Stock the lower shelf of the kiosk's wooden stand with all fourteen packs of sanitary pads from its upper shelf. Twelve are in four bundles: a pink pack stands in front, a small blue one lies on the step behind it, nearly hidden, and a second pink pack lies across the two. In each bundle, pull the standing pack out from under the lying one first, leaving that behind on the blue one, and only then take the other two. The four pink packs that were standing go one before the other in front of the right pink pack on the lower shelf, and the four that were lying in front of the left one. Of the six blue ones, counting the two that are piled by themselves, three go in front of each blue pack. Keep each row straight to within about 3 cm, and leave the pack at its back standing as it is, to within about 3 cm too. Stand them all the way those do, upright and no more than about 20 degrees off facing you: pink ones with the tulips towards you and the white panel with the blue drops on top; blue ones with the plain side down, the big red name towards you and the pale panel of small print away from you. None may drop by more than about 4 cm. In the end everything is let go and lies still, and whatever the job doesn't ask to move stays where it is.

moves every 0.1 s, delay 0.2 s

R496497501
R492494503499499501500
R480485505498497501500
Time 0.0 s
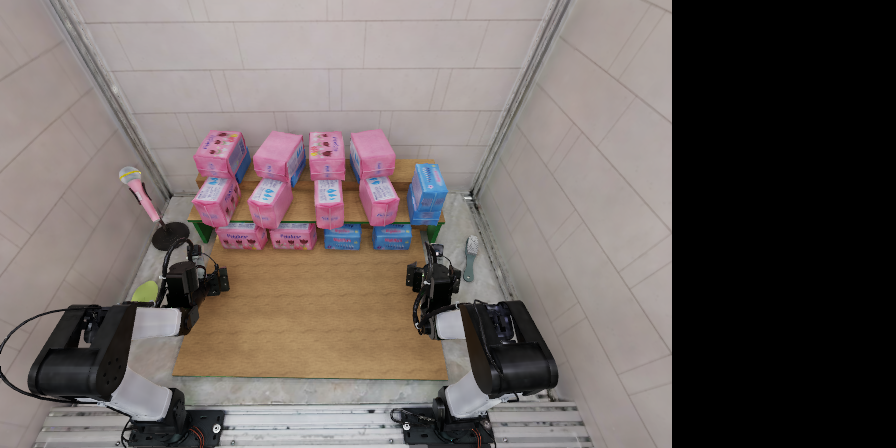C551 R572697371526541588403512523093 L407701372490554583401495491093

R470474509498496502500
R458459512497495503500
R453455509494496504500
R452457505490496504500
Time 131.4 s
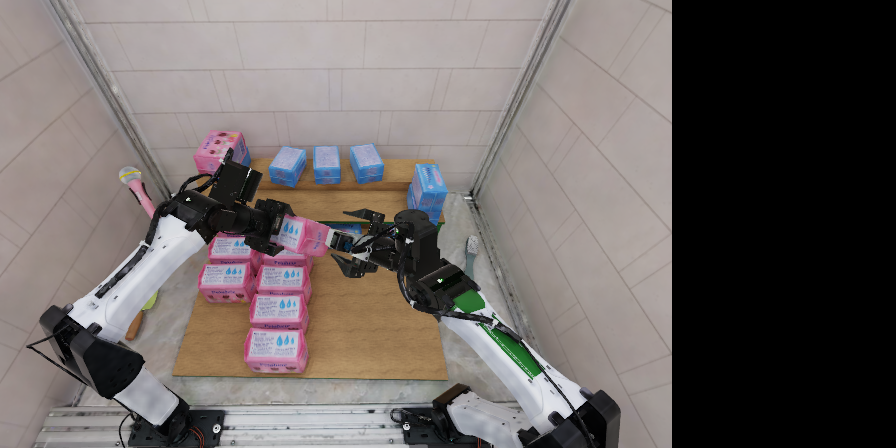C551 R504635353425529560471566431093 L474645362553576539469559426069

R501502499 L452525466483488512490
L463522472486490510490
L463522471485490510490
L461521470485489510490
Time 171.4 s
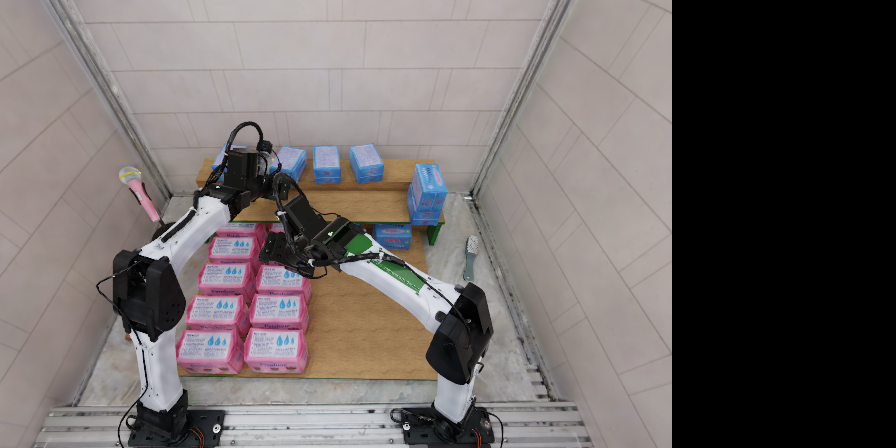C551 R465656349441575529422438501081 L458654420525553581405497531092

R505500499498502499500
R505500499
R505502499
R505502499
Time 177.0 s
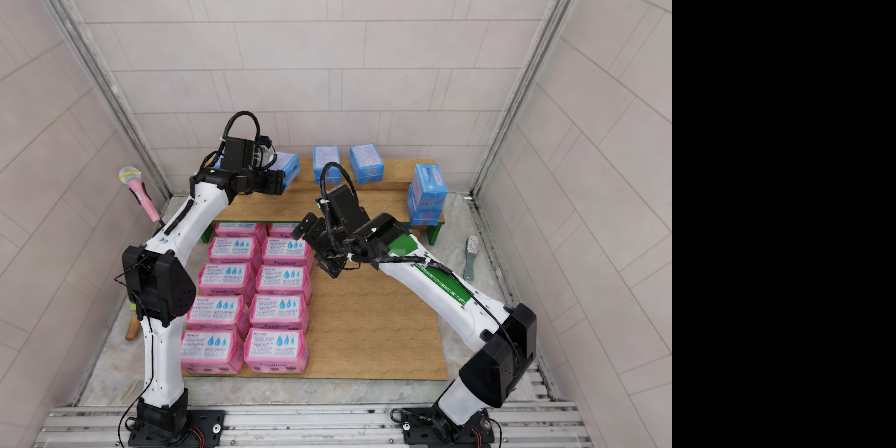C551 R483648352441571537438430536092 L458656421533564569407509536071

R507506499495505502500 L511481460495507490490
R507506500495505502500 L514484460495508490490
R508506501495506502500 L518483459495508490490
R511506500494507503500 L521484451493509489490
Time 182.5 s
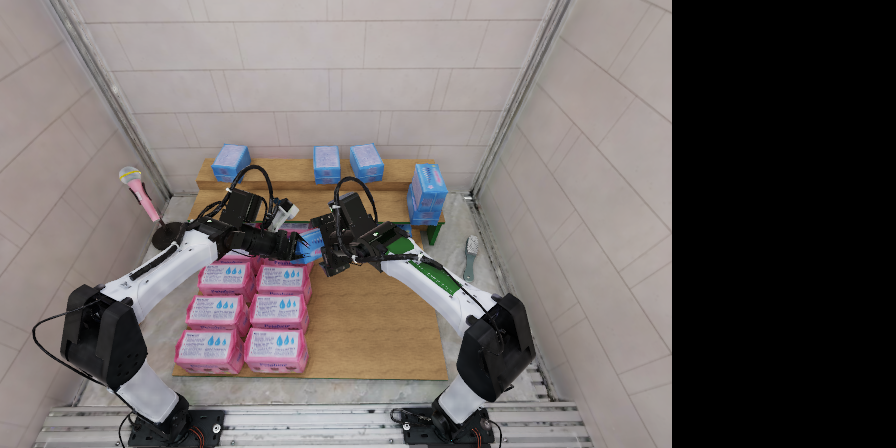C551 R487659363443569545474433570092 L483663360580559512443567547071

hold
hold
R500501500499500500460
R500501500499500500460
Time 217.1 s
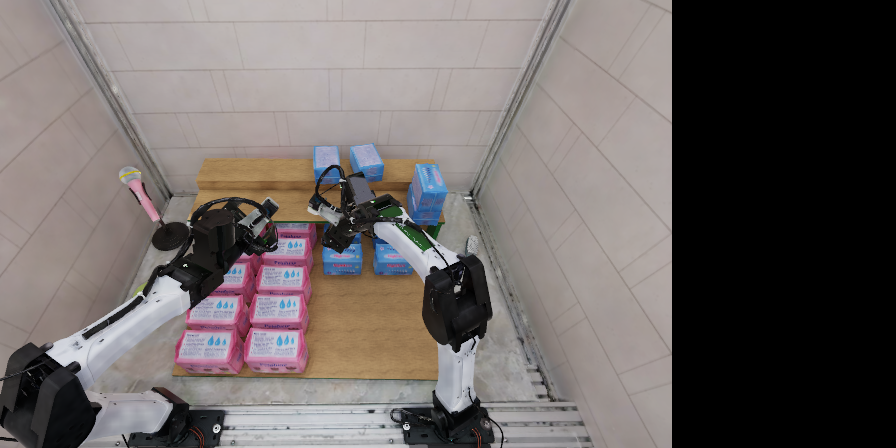C551 R497674384451579536450509414073 L453645379520531593434434536092

R502463540518528512500
R501462539519527513500
R501459539520527514500
R503460538520527515500
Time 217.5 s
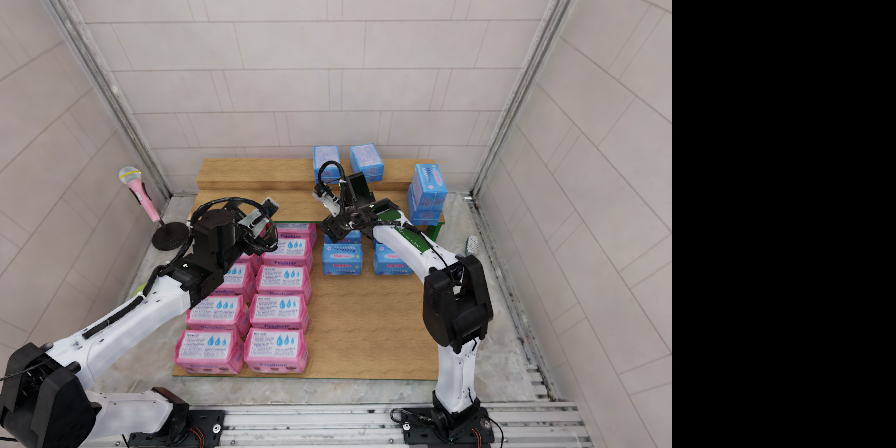C551 R498671392456572553433513427073 L453645379520531593434434536092

R505461537520527515500
R507462536519527515500
R508465535519527516500
R508471534518527516500
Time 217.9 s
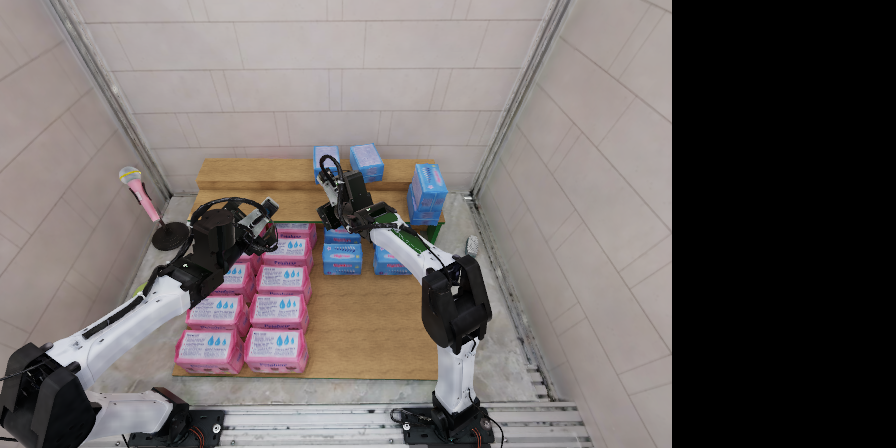C551 R498664402464558573416513448073 L453645379520531593434434536092

R508477532517526515500
R506484524513520511500
R505485520513518511500
R504482518514518511500
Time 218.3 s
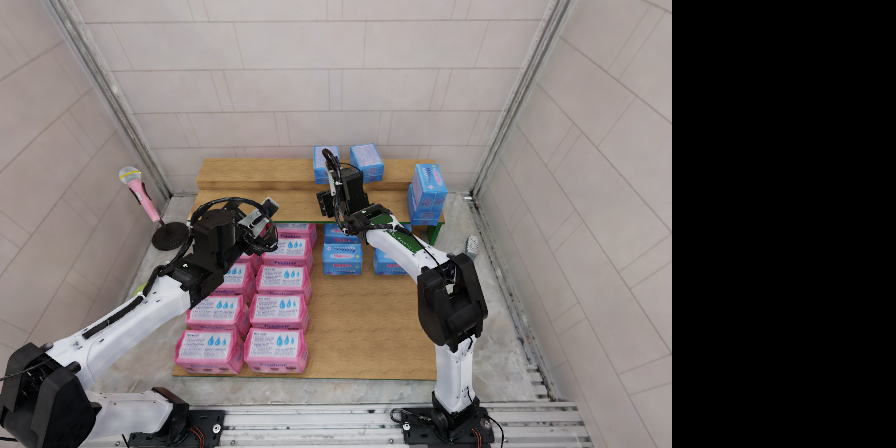C551 R500659410475544586406509468073 L453645379520531593434434536092

R501484518513516510500
R499490516511514509500
R498491515509512508500
R497487515509510507500
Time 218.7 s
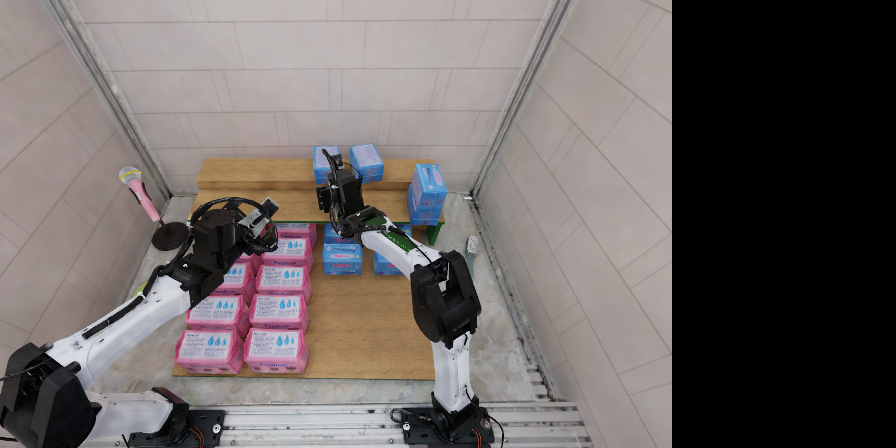C551 R501657414483537591402505480073 L453645379520531593434434536092

R496483515509508506500
R496481514509506505500
R497482510508506505500
R498484508507505504500
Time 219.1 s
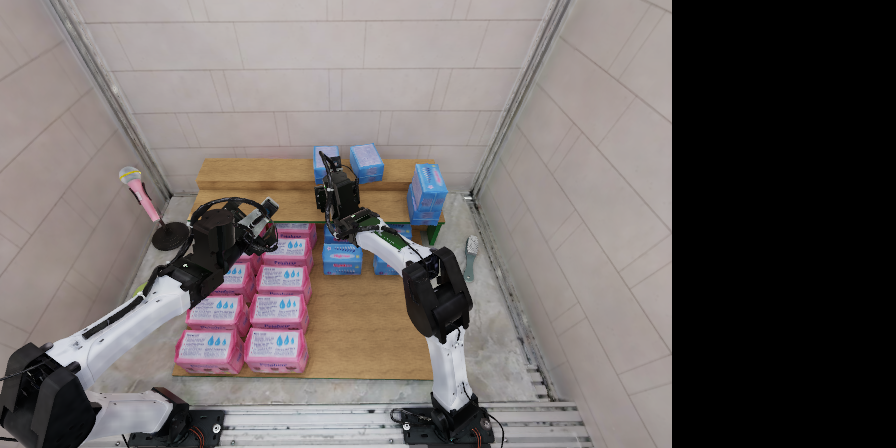C551 R500660417488535593401503486073 L453645379520531593434434536092

R498484507506505504500
R498484506506504504500
R498485506506504504500
R498487505506504504500
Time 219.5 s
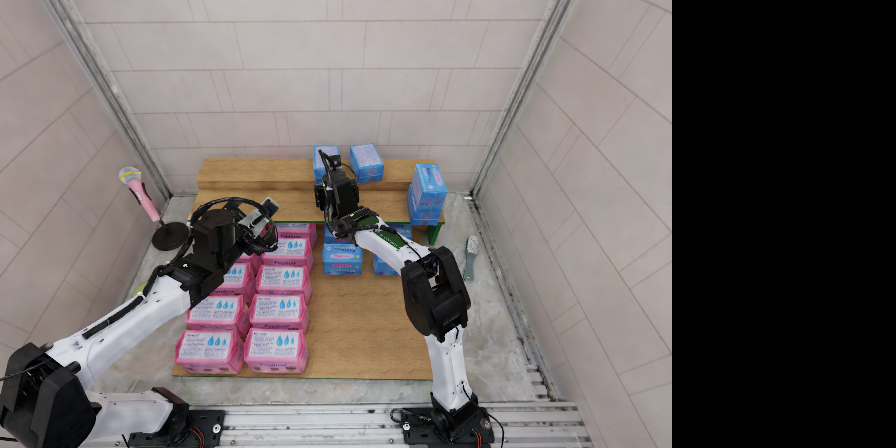C551 R500659418488534593401502487073 L453645379520531593434434536092

R498488505505504503500
R499491503504503502500
R500495502502502501500
R501498501
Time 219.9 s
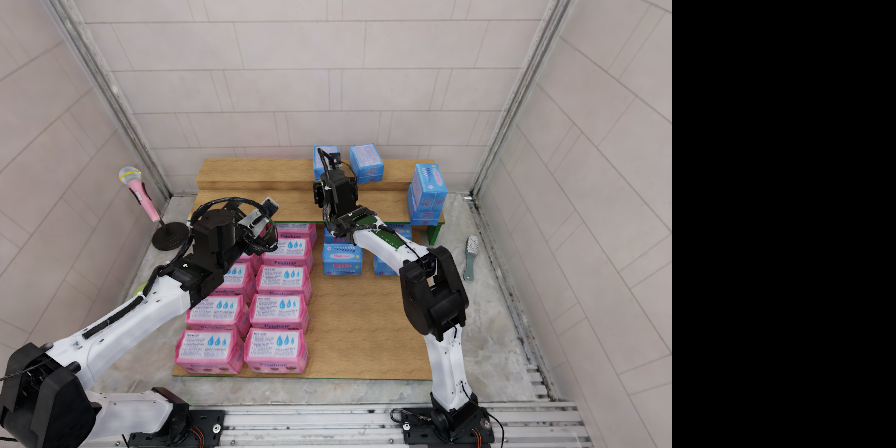C551 R499656419490530595401500490073 L453645379520531593434434536092

hold
hold
hold
hold
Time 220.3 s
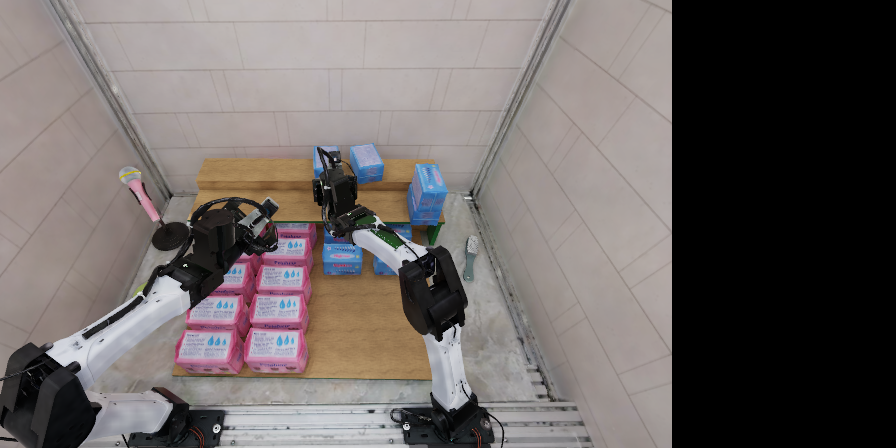C551 R499655419491528596400500491073 L453645379520531593434434536092

R497502502500499500520
R494503503499499500520
R491506513500499500511
R488508521
R491509516
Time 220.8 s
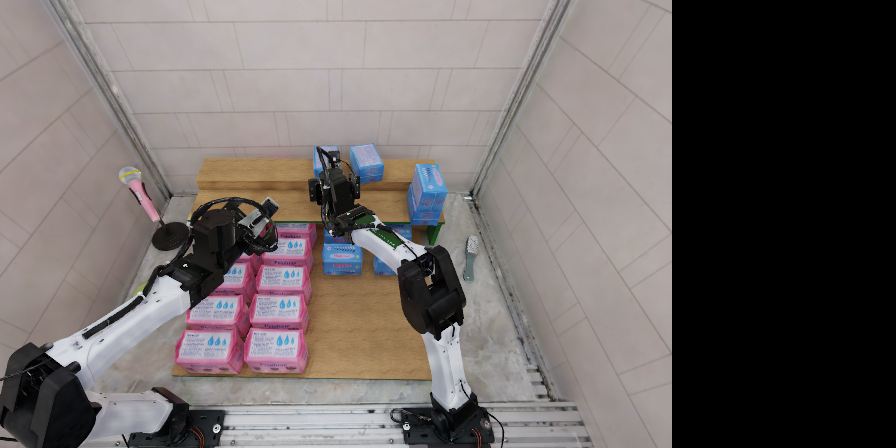C551 R498655421491528596400499491092 L453645379520531593434434536092

R494512516497499498500
R498511515497499498500
R497508518
R500510513497499498500
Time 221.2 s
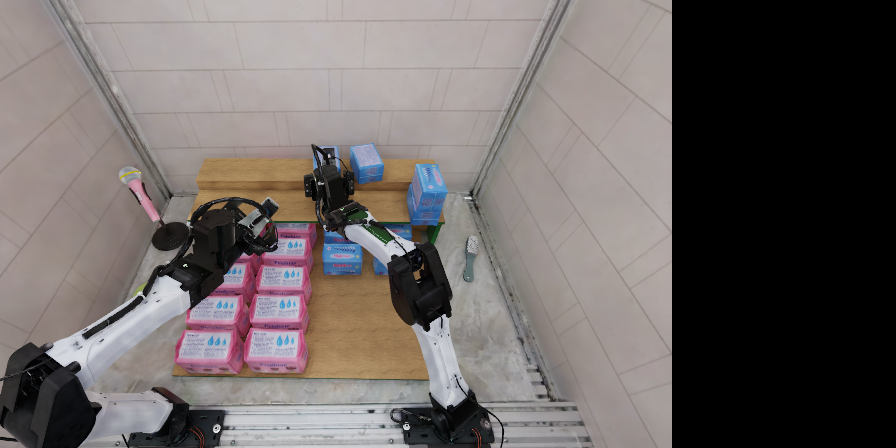C551 R494657427491526596400498491092 L453645379520531593434434536092

R502512511496499498500
R504512510496499498500
R504510510497499498500
R504510510497499498500
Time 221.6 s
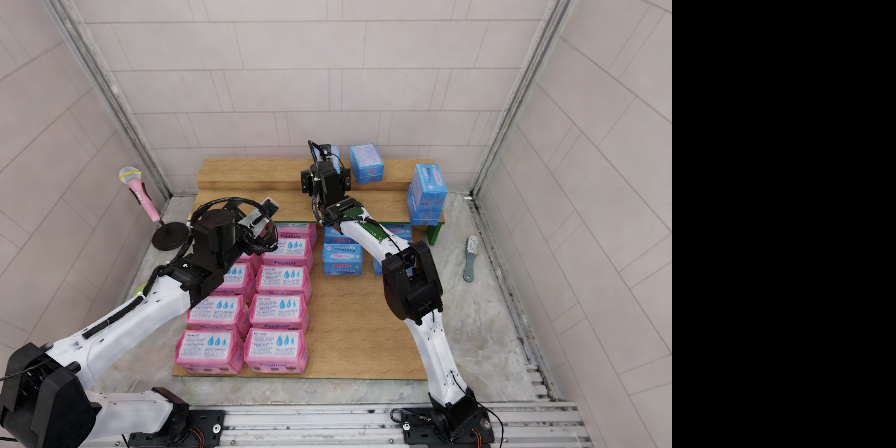C551 R492657431491526596400498491092 L453645379520531593434434536092

R504511509497499498500
R503510508497498498500
R504510508497498497500
R504509506497499497500
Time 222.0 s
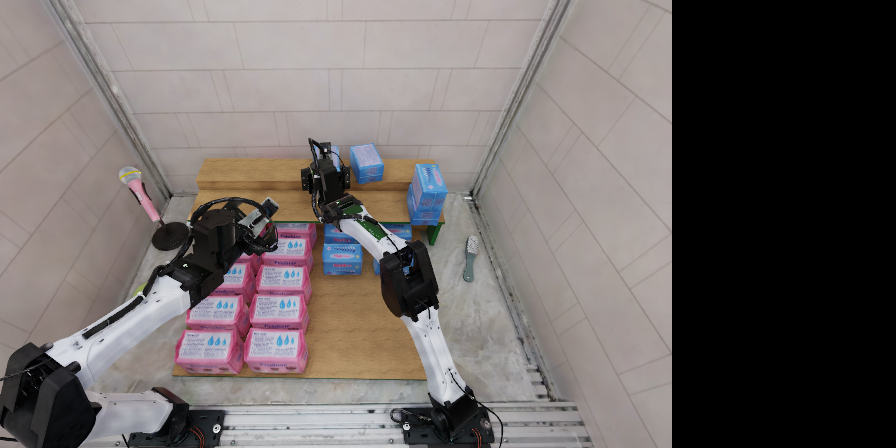C551 R492658434491525596400498491092 L453645379520531593434434536092

R504508504497499497500
R504508502497499497500
R504507501497499498500
R504507501497499498500
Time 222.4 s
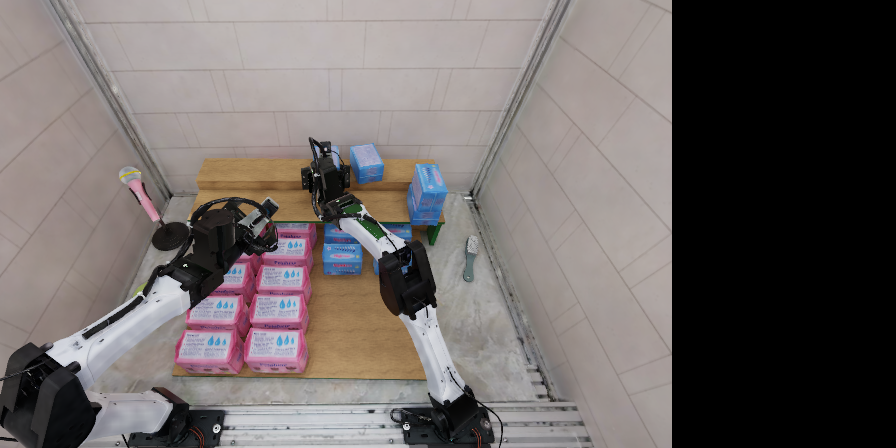C551 R492659435491526596400497491092 L453645379520531593434434536092

R504507501497499498500
R504506501498499498500
R503504501
R501503501
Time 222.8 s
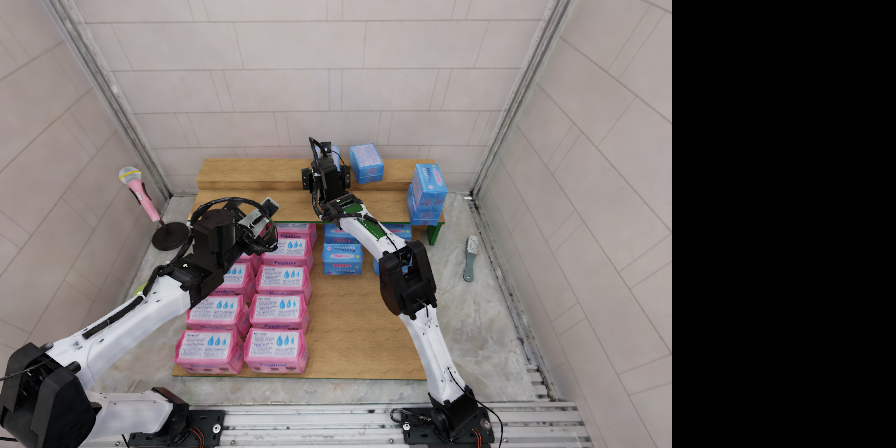C551 R493660435491527596400498491092 L453645379520531593434434536092

R499503500
R499502499
hold
hold
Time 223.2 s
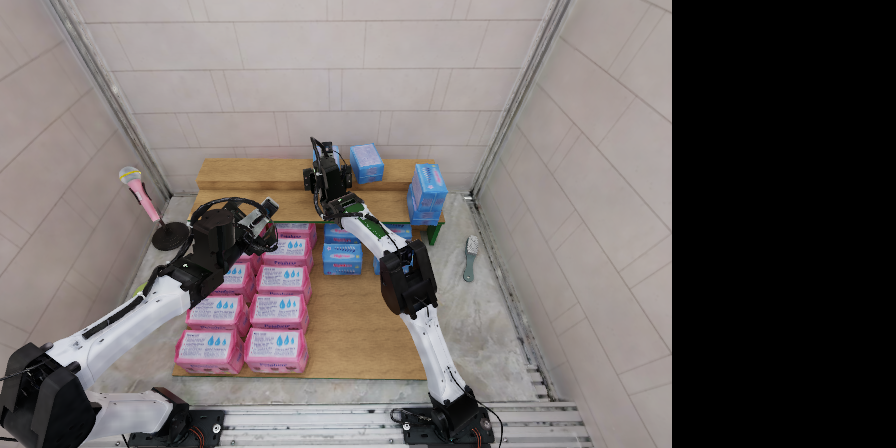C551 R493660436490528595400499490092 L453645379520531593434434536092

hold
R499501500500500500460 L502501500500502500500
R500501500500500500460 L503501500500504500500
R500501500500500500460 L507502500499509500500
R500501500500500500460 L512503499499514501500
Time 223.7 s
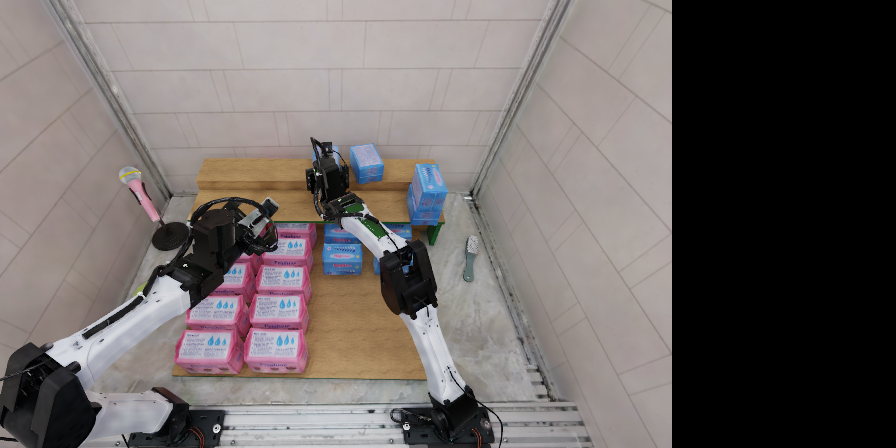C551 R493660436490528595400499490074 L453645379520531593434434536092

R500500500500500500460 L517503498499518501500
R500499500500500500460 L521504497499521501500
R500491499 L522503496499522500500
R500483498 L523502495499523500500
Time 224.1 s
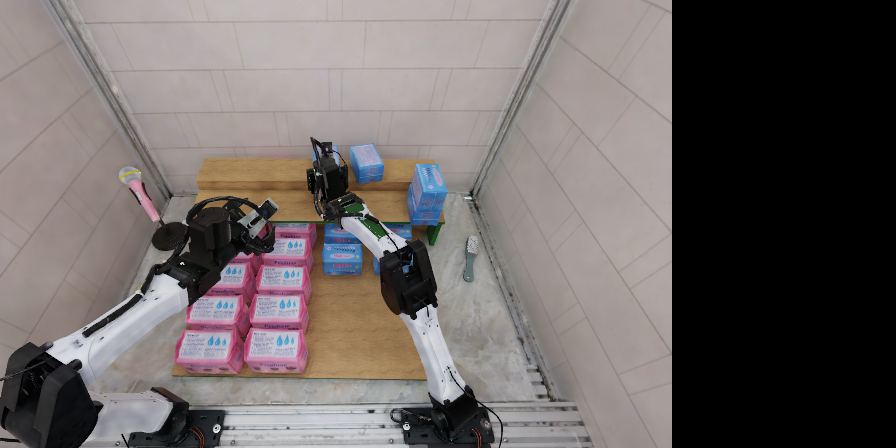C551 R493660436490528595401499490072 L455646379529533590438435544092

R499472495499499501490 L523500494500524499500
R498463492499498502490 L523499494500524499500
R496461486498494505490 L522501493500524499500
R494464479496491507490 L523501492500525499500
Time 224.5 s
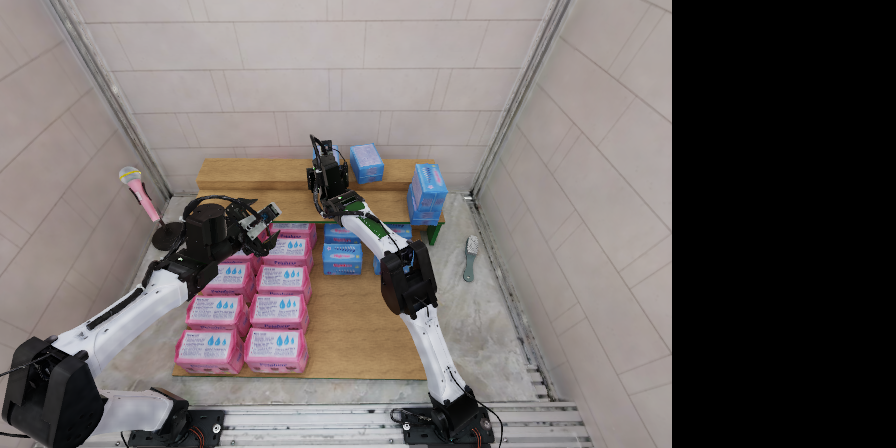C551 R493658435490531595401500490072 L459648379545535582447436556092

R499464467492488510490 L522501490500524499500
R505454456491487513490 L521501490500524499500
R506451460494489512490 L517501490500519499500
R510455460494489513490 L516503490500518499500
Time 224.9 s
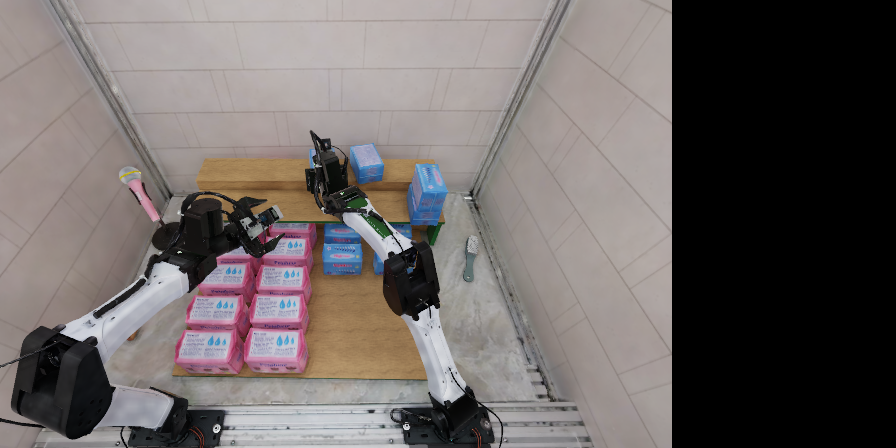C551 R492658430482539590402497482072 L464649379561535571458437566092

R511464459492489513490 L515504489499518500500
R512475459491490511490 L514503491500517500500
R512474457490489512490 L514503491499517499500
R511472453491488513490 L514506489499518499500
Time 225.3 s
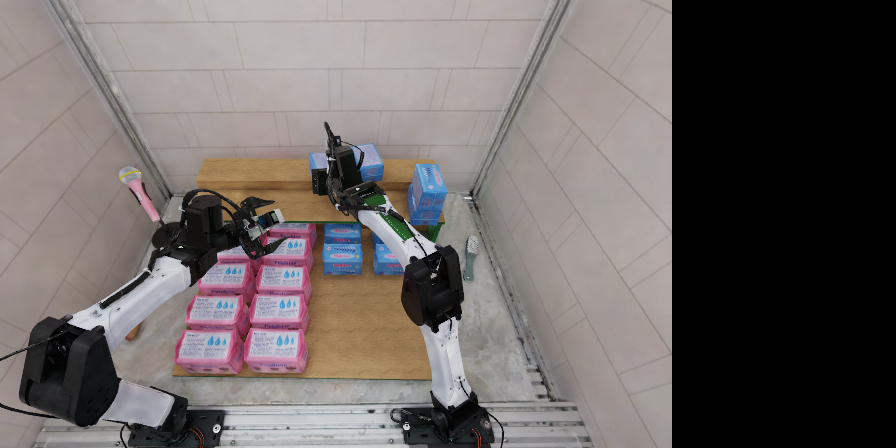C551 R495652418469547583405486473072 L467650378571534562468437571092

R509472456492489513490 L513506489498516499500
R509472454492488513490 L513507488498517499500
R508474453492488514490 L513507488498518499500
R508478454491488513490 L512507488498517499500
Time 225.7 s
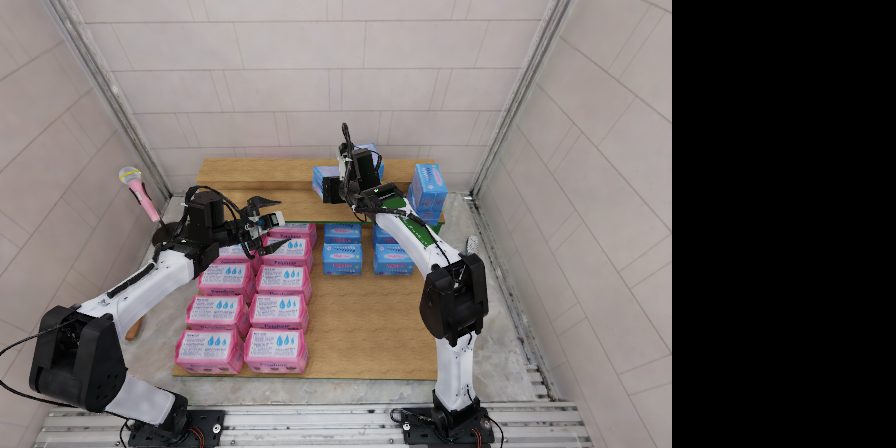C551 R499652408460554574408476468072 L470650377578532553476437574092

R509481452491488513490 L511508487498517499500
R509481451491488513490 L511509486497517499500
R508483452491488512490 L510507487498517498500
R508485452490488512490 L509508486497517498500
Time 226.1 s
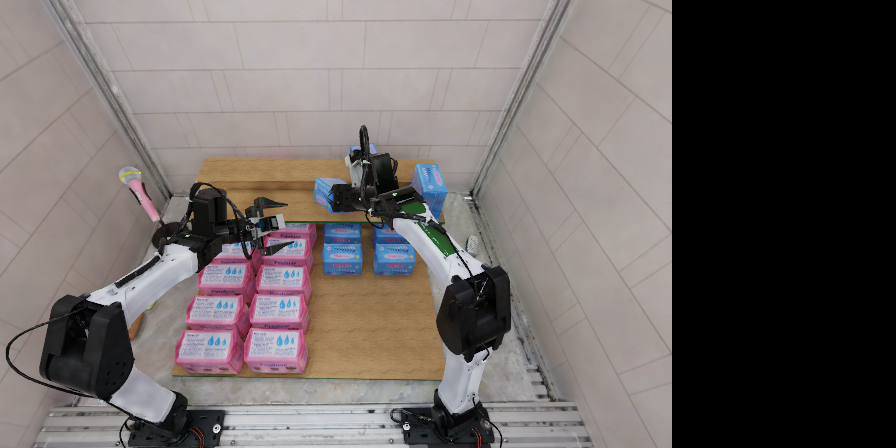C551 R504651394446558561416462462072 L473652376586531541487437577092

R508488451490487513490 L508509485497517498500
R508492452490488512490 L508509485497517498500
R508497452490487512490 L509509484497518497500
R507498454491486512490 L510510484497518496500
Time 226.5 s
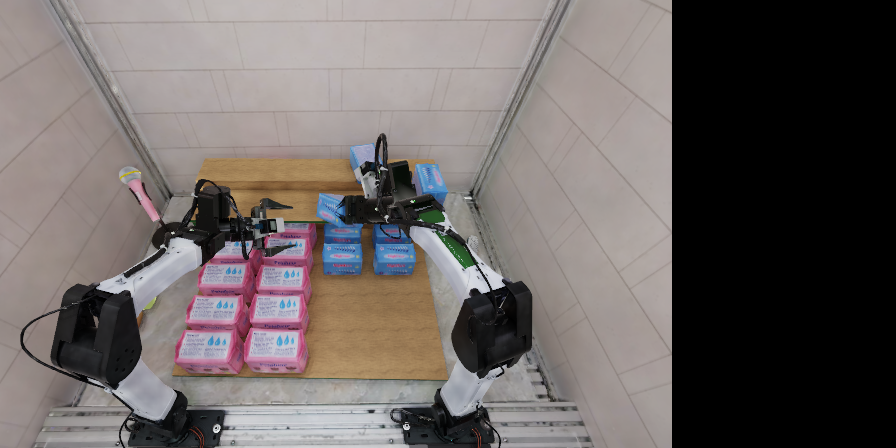C551 R508653382436560548423449461072 L476653374591530529496437578092

R505497459493487511490 L509508484497516496500
R505498464494489510490 L513508484497517496500
R503497469495489510490 L515507485497516496500
R502496473497490509490 L516506486497515497500
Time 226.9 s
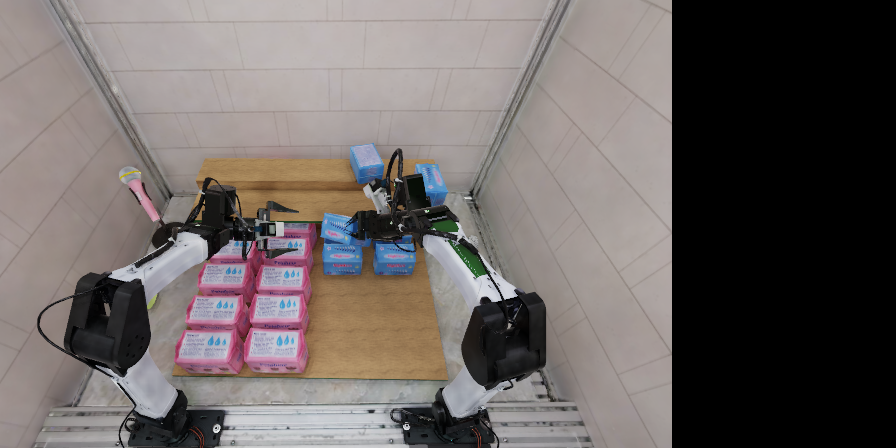C551 R512657372428560536430439463072 L478655373594528518504437577092

R501492478499492508490 L517508485496513497500
R499490482500493506490 L519506484496512498500
R499487484501495506490 L518506485495510498500
R499485486502495505490 L515505487495508499500
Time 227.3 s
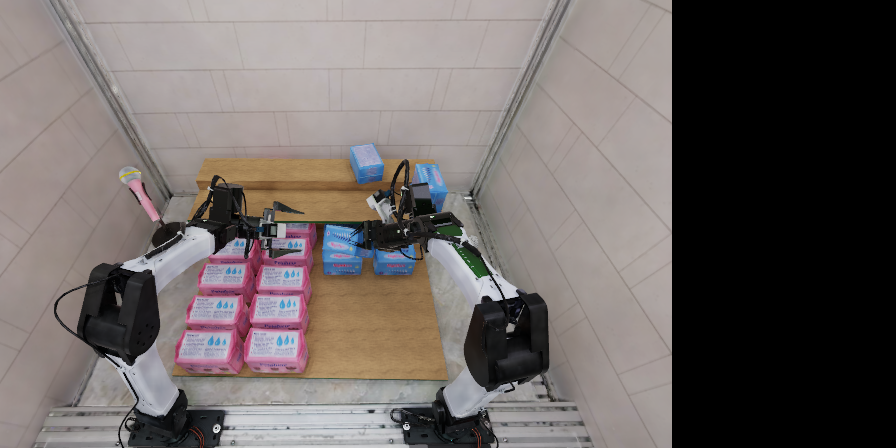C551 R514662367423558527436432464072 L481657373596526509510436576092

R499487487501496505490 L513505488495507499500
R499485488502496505490 L510505489496506499500
R499486489502497504490 L511505489496506499500
R499486489502497504490 L511505490496505499500
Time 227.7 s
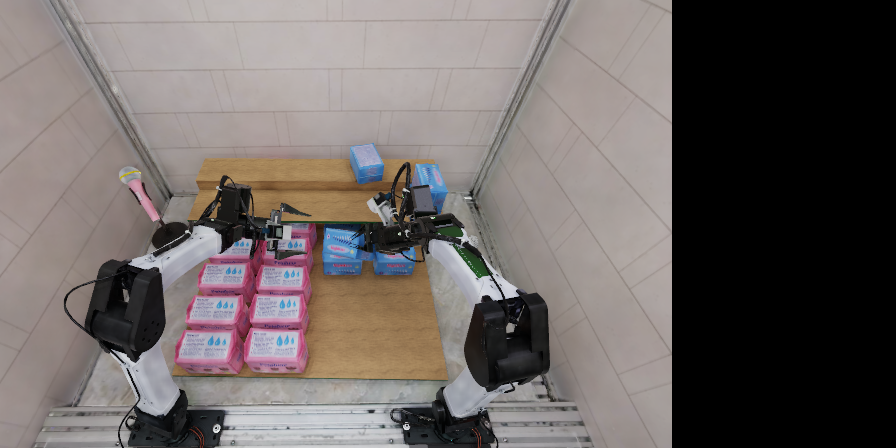C551 R514662365421557524438430463072 L485658372597525504513436575092

R499485490502497504490 L511504490496505499500
R499484490502497504490 L509503491496504499500
R499485490502497504490 L507503492496504499500
R498486492502498503490 L505503493495503499500
